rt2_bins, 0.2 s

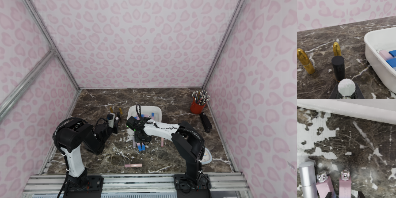R 236 -28 48, 15 2 -99, 8 -100 -1, 35. L 375 159 63, 91 -34 -26, -35 -94 0, 20. Camera -115 -56 885, 64 -1 -77, -1 -100 1

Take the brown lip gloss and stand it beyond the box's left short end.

0 128 128 128 128 128 128 160 128 128 128 128 128 128 255
